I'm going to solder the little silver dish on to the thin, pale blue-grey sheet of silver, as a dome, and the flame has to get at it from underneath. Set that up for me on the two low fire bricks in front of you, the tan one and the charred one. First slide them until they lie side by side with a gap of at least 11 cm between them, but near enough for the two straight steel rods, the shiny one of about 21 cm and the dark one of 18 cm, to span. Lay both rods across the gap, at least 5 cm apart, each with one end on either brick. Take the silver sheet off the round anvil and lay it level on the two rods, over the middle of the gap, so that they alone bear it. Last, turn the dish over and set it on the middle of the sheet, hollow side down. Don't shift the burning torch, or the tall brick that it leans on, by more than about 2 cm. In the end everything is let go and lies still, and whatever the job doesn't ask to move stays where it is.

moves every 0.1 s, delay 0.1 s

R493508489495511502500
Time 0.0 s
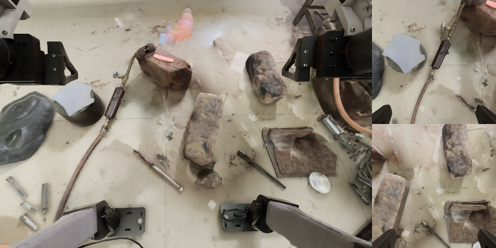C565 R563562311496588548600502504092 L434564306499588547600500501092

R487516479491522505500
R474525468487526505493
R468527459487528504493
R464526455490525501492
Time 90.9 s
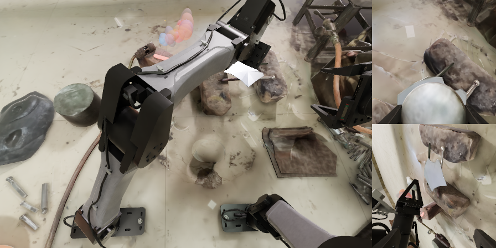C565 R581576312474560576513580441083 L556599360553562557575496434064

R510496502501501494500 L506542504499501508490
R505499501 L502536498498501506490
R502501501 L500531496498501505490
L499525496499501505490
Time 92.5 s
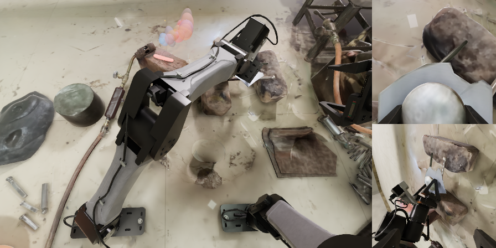C565 R584575312478561576517579442083 L556614360548568555575501433064

L500497501
L500497500
L500498500
L500498500
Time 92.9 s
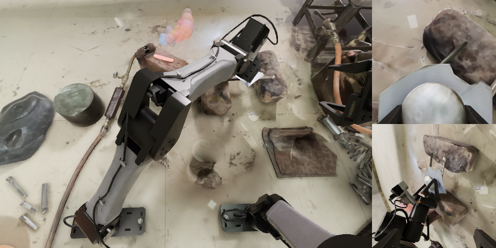C565 R584575312478561577517580442083 L556614360549568555575501433064

L500497500
L500497500
L500497500
L500497500
L500497500
L500498500
L500498500
L500497500
L500498500500500500507
L500498500
L500498500500500500514
hold
L499499499499500500514
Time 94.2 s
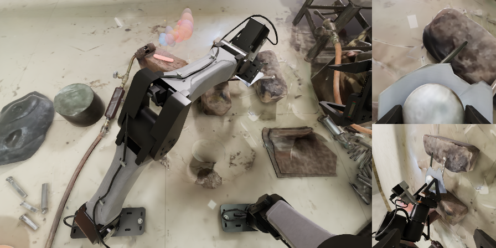C565 R584575312478560577517580442083 L556614360549568555575501433077

L498500498498500501506
L496492496
L494484494497500502500
L490470489
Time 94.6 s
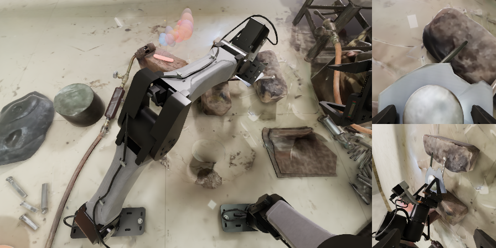C565 R584575312478560577517580442083 L556614360548569554575501433082

L487455485499500500500
L481445478500500500506
L476435473501500499506
L474439470500500499506
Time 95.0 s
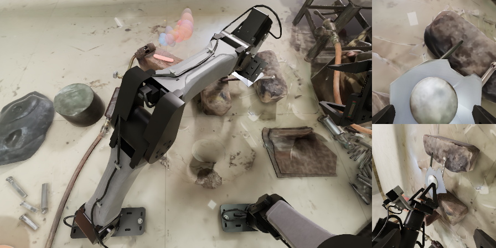C565 R584575312478560577517580442083 L553603356548569554575501433087

L475449470
L479464475498500501500
L482475479498500501500
L487487484497500502500
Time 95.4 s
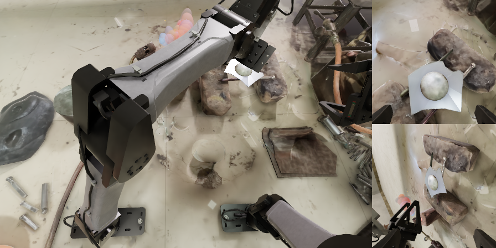C565 R584575312478560577517580442083 L548587351550566557575501434090

L490494488497500502500
L493496491
L494495492
L494494492
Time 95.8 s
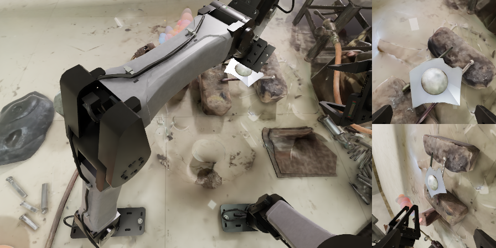C565 R584575312478560577517580442083 L547587350549567556575501434090

L494494492
L495494493
L496494495
L498497497
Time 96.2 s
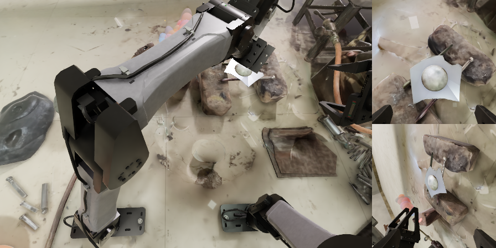C565 R584575312478560577517580442083 L545585348549568556575501434090

hold
L500504500
L500504500
L501502501
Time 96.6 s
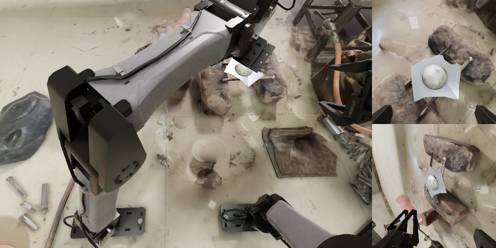C565 R584575312478560577517580442083 L545585348548568555575501434090

hold
hold
hold
hold
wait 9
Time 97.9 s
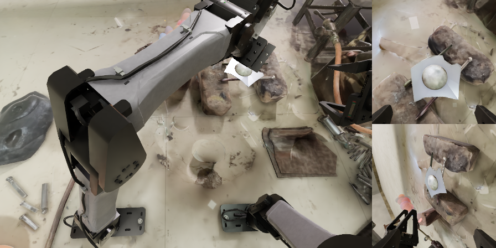C565 R584575312478560577517580442083 L545585348548568555575501434090

done
